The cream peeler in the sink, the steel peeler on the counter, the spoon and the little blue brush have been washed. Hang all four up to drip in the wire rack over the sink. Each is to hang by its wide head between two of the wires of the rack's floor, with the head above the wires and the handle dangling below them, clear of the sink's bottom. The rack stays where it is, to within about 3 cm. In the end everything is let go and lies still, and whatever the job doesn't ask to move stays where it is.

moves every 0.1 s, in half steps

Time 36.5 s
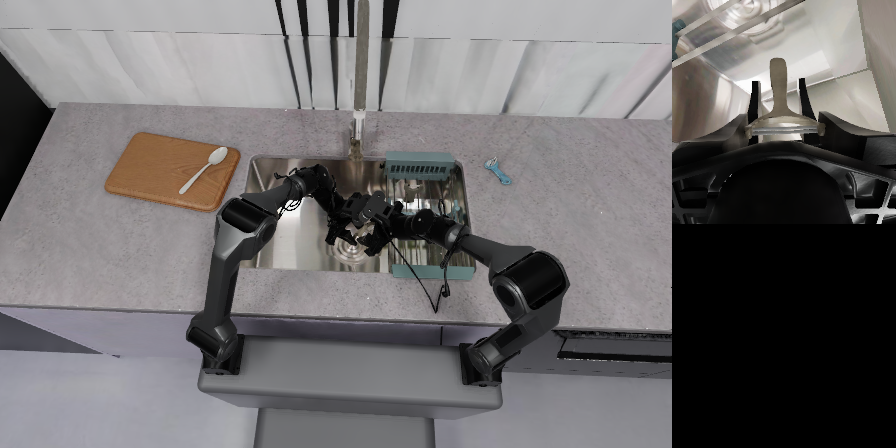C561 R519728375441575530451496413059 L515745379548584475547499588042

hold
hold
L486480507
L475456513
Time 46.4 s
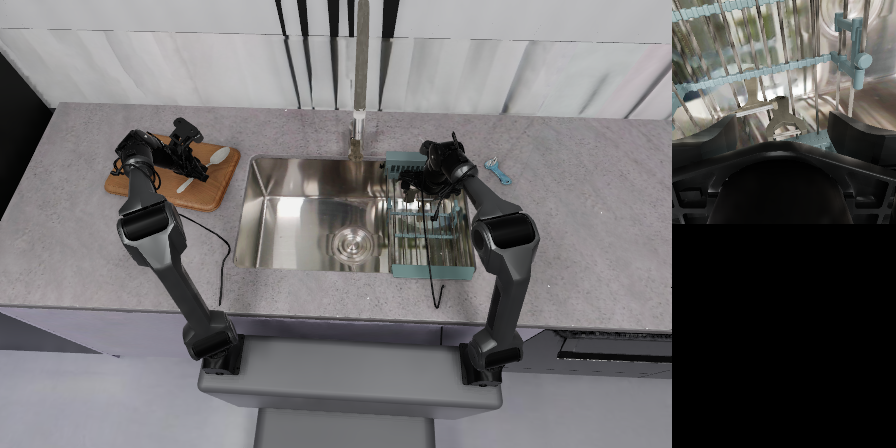C561 R556732406485596522404480520077 L411721418531588537423501563008

R440470455478534537500 L584460466508526498493
R442470457478534537500 L586466466508526496493
R444472455476534537500 L585468468510526494493
R448476452472532537500 L585468468510526494493
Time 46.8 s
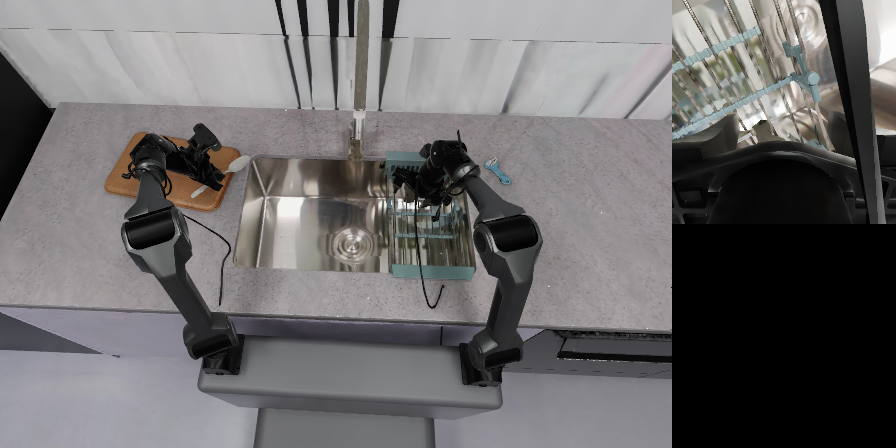C561 R548729401471594517414467539077 L424719411537587532433501574008

R450480450470532538500 L585468470510528494493
R452480452470532540500 L585470470508528494493
R452478452470532540500 L587472468508528492493
R452478454468532540500 L586476466508526492493
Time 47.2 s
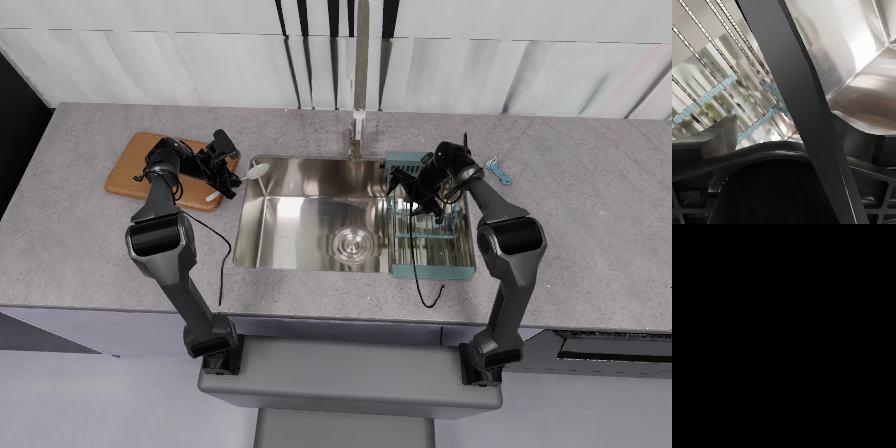C561 R542727396458590511429459557077 L437718405543586528445501583008

R450476454466532540500 L586478466508526490493
R448474456466532540496 L586482466506526490493
R446472457466530542500 L586484466506526490493
R444470457464530542500 L586486466506526490493
